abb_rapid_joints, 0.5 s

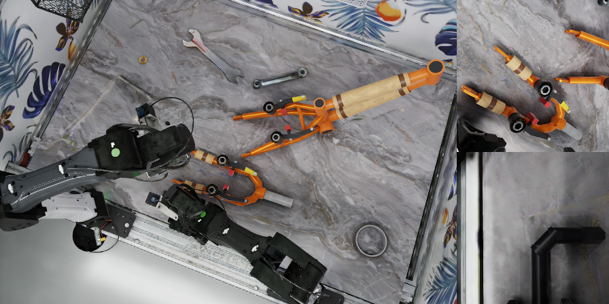R joints 76 106 59 -16 -6 -12, 85 101 15, 0 46 -89, 100 -1 0, 31. L joints -50 74 82 -75 -12 -92, 203 119 243, 39 -15 -91, 63 -68 38, 40. Camera 15 -73 1181, 23 8 -97, 35 -94 0
T_ROB_R: MoveAbsJ [75.9,106.2,58.9,-15.9,-5.5,-12.3], vmax, fine, tool0;
T_ROB_R: g_MoveTo 30.7;
T_ROB_L: MoveAbsJ [-49.9,73.9,81.8,-75.4,-11.5,-92.5], vmax, fine, tool0;
T_ROB_L: g_MoveTo 39.6;

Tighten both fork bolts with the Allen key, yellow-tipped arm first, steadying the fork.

T_ROB_R: MoveAbsJ [75.9,106.2,59.2,-15.9,-5.5,-12.3], vmax, fine, tool0;
T_ROB_R: g_MoveTo 29.9;
T_ROB_L: MoveAbsJ [-49.9,73.5,82.0,-75.5,-11.6,-92.4], vmax, fine, tool0;
T_ROB_L: g_MoveTo 40.4;
